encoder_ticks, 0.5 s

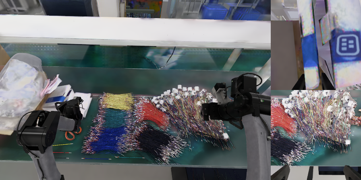R joints -13 76 98 -84 -5 -11, 276 -355 303, 46 -1 -89, -1 -100 1, 92. L joints 0 114 47 52 -57 78, 439 455 108, 53 84 -14, -10 -10 -99, 28. Camera -70 -17 820, 68 0 -74, 2 -100 2
1904,2918,3167,1092,1995,1925,92,2051,3349,2588,2635,1400,2934,28

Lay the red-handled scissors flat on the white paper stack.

1904,2918,3167,1092,1995,1925,92,2047,3352,2586,2639,1387,2933,27
